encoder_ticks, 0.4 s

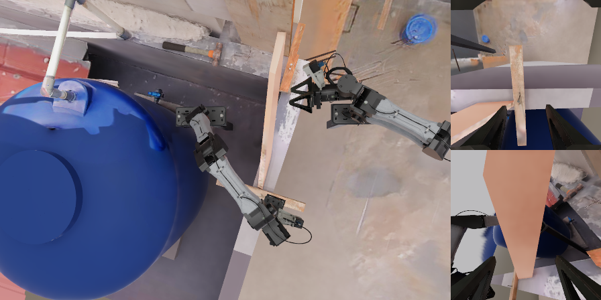R joints 59 25 11 4 -33 50, 48 -54 198, -4 99 -14, 57 -9 -82, 92. L joints -142 125 116 -71 -6 -34, -354 9 127, -7 -19 -98, -95 30 1, 62. Camera -122 -3 1400, -1 15 -99, 0 -99 -15
2715,2333,2173,2094,1669,2619,92,433,3466,3372,1235,1980,1663,62

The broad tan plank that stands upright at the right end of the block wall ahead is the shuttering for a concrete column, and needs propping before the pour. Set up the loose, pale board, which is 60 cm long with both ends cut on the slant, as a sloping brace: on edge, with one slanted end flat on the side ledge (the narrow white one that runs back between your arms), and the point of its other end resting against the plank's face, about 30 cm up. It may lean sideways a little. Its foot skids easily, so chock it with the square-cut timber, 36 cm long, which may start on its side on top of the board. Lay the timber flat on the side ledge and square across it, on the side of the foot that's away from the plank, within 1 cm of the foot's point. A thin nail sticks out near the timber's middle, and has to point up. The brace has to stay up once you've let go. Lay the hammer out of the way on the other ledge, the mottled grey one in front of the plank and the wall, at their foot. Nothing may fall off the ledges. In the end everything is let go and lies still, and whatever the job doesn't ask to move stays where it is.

2722,2330,2185,2089,1671,2610,92,433,3466,3372,1235,1980,1663,62
